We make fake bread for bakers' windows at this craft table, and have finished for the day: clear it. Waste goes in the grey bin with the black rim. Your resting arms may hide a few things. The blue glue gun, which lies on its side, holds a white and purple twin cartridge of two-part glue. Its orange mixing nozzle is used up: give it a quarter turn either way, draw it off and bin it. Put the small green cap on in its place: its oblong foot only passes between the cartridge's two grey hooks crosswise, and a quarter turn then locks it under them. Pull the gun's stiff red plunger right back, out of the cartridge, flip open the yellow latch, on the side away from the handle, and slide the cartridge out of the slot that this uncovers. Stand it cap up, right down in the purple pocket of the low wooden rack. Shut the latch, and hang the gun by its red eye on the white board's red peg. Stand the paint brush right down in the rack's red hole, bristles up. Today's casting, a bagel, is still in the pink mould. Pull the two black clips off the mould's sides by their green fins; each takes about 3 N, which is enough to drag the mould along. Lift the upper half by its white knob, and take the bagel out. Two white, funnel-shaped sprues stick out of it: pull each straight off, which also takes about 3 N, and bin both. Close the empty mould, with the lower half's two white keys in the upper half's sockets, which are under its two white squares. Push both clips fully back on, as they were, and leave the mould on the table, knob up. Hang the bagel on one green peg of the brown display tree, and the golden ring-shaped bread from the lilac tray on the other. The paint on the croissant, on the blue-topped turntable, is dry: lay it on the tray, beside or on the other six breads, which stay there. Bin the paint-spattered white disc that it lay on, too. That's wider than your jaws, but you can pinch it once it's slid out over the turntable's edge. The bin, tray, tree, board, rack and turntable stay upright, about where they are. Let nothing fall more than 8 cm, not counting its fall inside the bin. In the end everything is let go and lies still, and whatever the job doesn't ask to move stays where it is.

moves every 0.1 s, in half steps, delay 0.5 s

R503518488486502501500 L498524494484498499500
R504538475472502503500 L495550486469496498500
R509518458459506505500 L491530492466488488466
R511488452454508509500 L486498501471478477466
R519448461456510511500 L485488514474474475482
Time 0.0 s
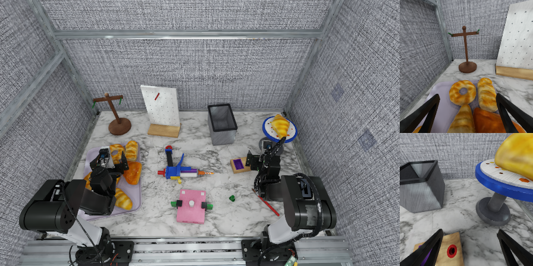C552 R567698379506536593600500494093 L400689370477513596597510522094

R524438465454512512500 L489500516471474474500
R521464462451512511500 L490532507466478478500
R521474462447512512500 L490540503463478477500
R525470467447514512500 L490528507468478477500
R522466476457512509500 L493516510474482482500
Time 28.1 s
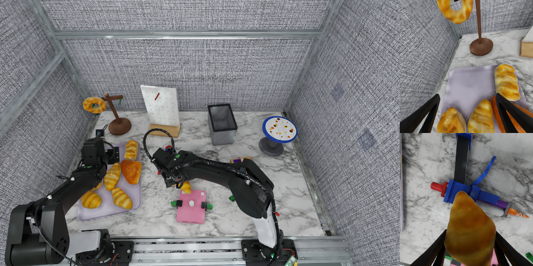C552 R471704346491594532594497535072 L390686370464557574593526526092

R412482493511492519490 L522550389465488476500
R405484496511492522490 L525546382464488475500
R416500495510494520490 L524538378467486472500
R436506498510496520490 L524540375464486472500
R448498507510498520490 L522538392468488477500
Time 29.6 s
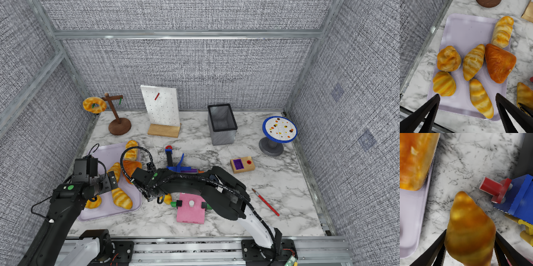C552 R451717341484592536590499543072 L399690334478584549592502538092

R475498493500496507490 L505520449483494490500
R478498494500496507490 L504518455485494494500
R478498494500496507490 L503518460486496495500
R478498494499496508490 L504516465486496498500
R478498494499496508490 L503516468488498497500
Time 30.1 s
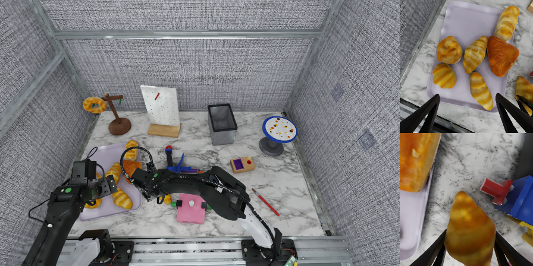C552 R451718341483592537591500542072 L399691330481587545591500540092

R478498494499496508490 L503516468488498497500
R478498494499496508490 L502516469488498497500
R480498493499496506490 L501514472489498498500
R484498495499498506490 L501514477490498500500
R484498495 L501512484493498500500
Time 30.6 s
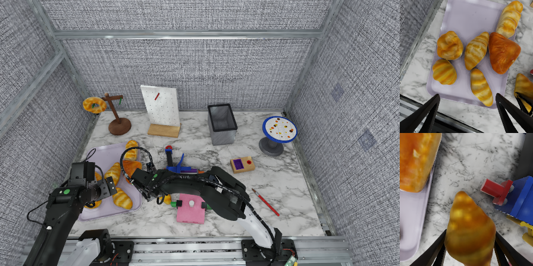C552 R451718341483591537591500542072 L399692328482588543591498542092

R484498495 L500510490
R484498495 L499508496
R486498495 L498504497
R486498495
R486498495
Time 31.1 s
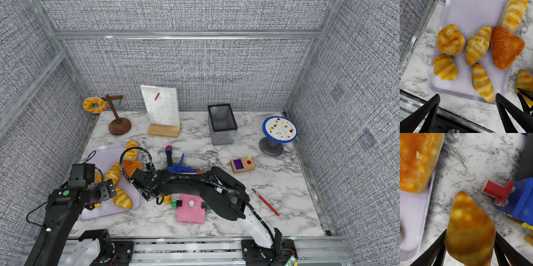C552 R450718341482591537590500543072 L400693324482590539591499543092

R486498495
R486498495
R486498495
R488498494
R488498494
R488498494498498504523
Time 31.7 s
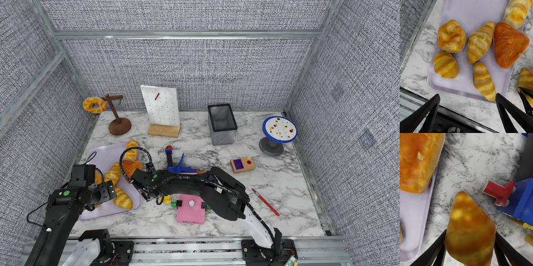C552 R450718341482591538590500543072 L400693324482591538590500543092

R488498494498498504523
R489498496498498504520
R494486502
R496482505
R499482506
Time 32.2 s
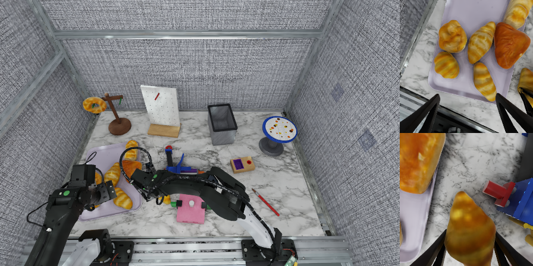C552 R450718341482591538590500543073 L400693324481591538590500543092

R515462494499502496500
R534444482497502490500
R535416479498498491500
R530388480501496494500
R518364487505494504500
R508386494506494505500
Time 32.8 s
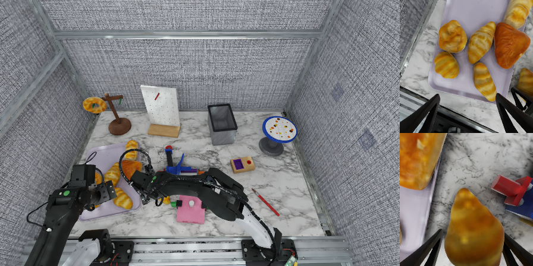C552 R449720339481592535590502544093 L400693324481591538590500543092

R530404510506494501500
R552422523505492494500
R572422536506492491500
R559430533505494494500
R569434536504494492500
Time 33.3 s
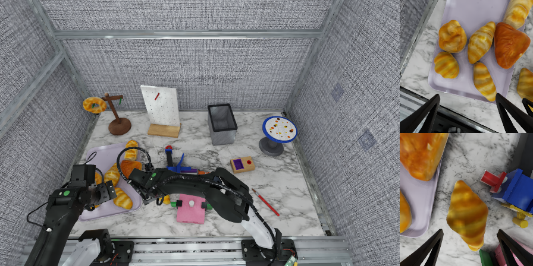C552 R452707336483593533589500545093 L400693324482591538590500543092

R575444534504492489500
R589446536502490486500
R573452528503494490500
R573450531503492490460 L504500505503490498500
R577452530504492489460 L508500507505480496500
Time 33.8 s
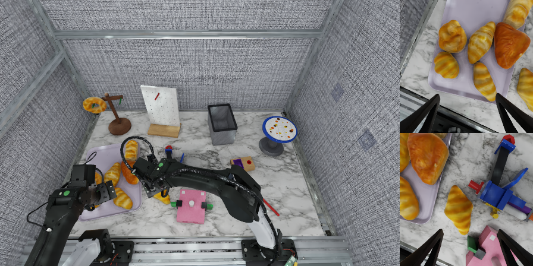C552 R459697340484593534588497548093 L400693324482591538590500543092

R589450533504490485460 L510502507506470498500
R572456526504492489460 L505500506506472498500
R573454528503492490460 L524504512503478498500
R575458527503490488475 L548508517502486496500
R587456530502490486493 L572510524501492494500
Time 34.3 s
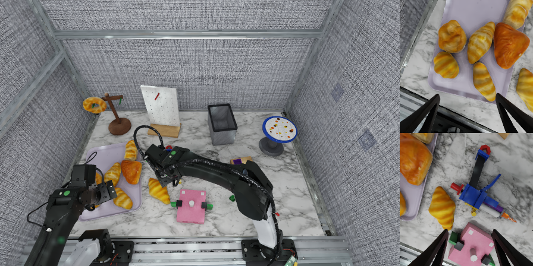C552 R470692346489593534585492552054 L401693324482590539589499545092

R575460524502492489500 L551504522504488495500
R578458524504492489500 L549500523504486495500
R578460524503490488500 L556496526505490496500
R586460528503490488500 L576494528504498495500
R572462524503492490500 L558492524505496496500
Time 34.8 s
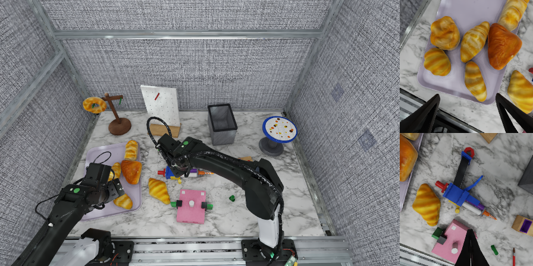C552 R482687353493594535583486555000 L410696326482591538588497547092

R575462524504492489500 L558494524503494498500
R578462524503490488500 L564496522500496500500
R589460529502488486500 L579502523497500500500
R574464522502492489500 L555498521
R572462524504490489500 L555498521500496500500
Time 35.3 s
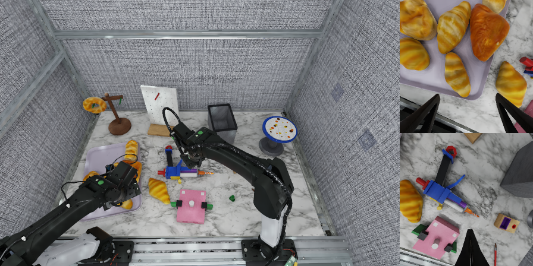C552 R495682361497593536580481556000 L423699328485593535589498545092

R572458526506490491500 L563498521498496501500
R582452534507488490500 L579504523497500502500
R569454526507492492500 L556502518
R569452526508492491500 L541500515
R569452529508490491500 L534496512498494501500
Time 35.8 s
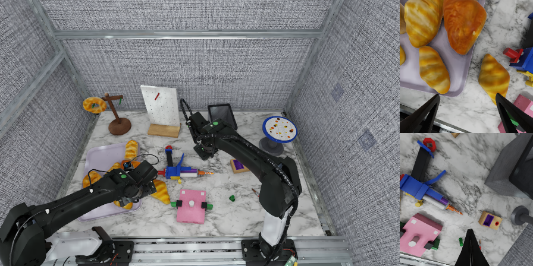C552 R508680367503594535577476559000 L436701331486593533590498543092

R581448535509490488500 L542498513
R567452527508492491500 L528498511
R567452527508492491500 L511498504
R570456528507490490500 L498496501
R581454535509490488500 L496496501
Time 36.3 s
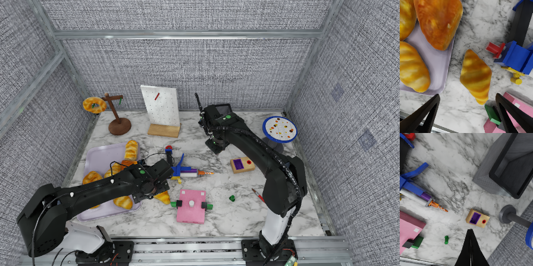C552 R519678373506593535573472562000 L449703334487594532591499541092

R567460527507494490500 L496496501
R566464528507492490500 L496496501
R567468533506490488500 L496496501
R578470542506490488500 L494498499
R566476536504494489500 L493500498
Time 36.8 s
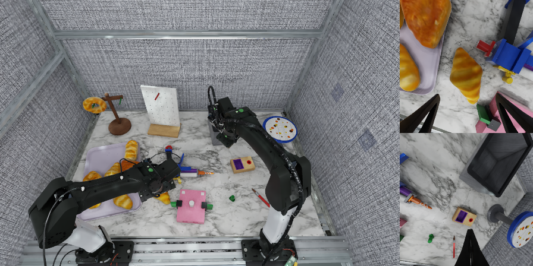C552 R533674380510592538570466564000 L453703336487594532591498542092

R565484537504494489500 L493500498
R566486538503492488500
R577484547505490486500
R566482538506494488500
R566482538506494488500
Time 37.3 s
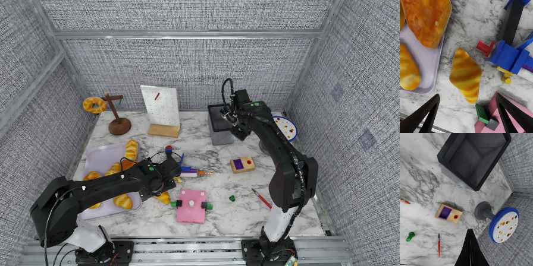C552 R547670386514590540566461564000 L453703336486594531590499543092

R567484540506492488500
R579482549508492487500
R567486537506494488500
R569486539506494488500
R570486540505492486500
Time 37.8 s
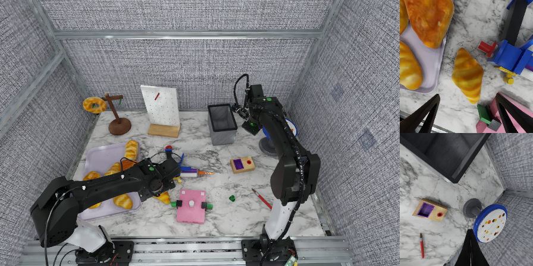C552 R559671392519590540562458566000 L452703336485594531590500543092

R581484549506492485500
R567486537506496488500
R571490535506496488500
R570490538506494488500
R582490546508496487500
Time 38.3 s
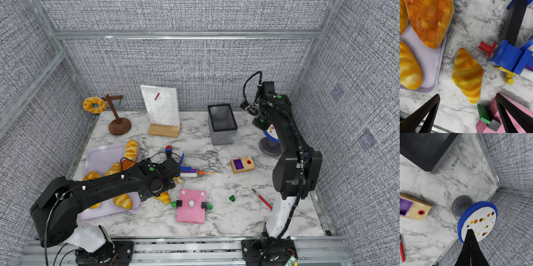C552 R570671399522588542557453568000 L452703336485594531590500543092

R567490537507498490500
R568494532504498489500
R563494531506496491500
R565494534507498490500
R564496530506500491500
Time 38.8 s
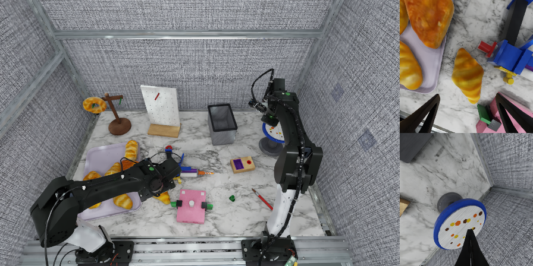C552 R582672405526586543553450568000 L452703336485594531590500543092

R552494523504500492500
R541490522507498492500
R535490517505498494500
R534492515505498494500
R535494517505498494500
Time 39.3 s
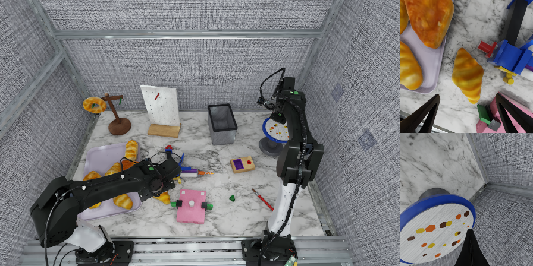C552 R595674411530585544551447568000 L452703336485594531590500543092

R534496515505500494500
R532492516505500494500
R532488516506500495500
R530486513506500495500
R524486509505500496500
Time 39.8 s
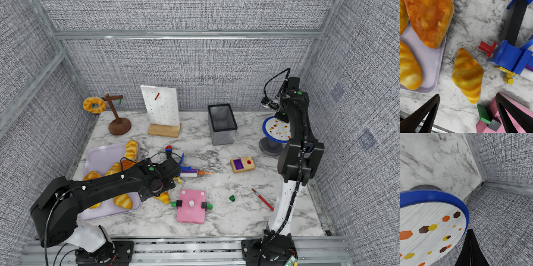C552 R600676414532584544548445568000 L452703336485594531590500543092

R519486506505500496500
R518486507505500496500
R515488504
R515488504
R515488504
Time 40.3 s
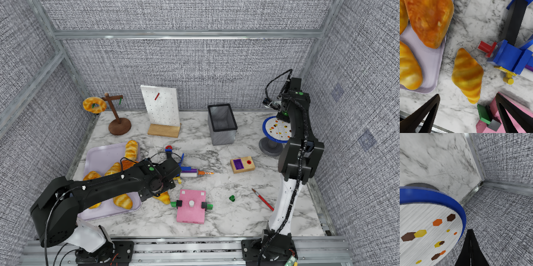C552 R603677415533583545547445569000 L452703336485594531590500543092

R511490504
R505492504
hold
hold
hold
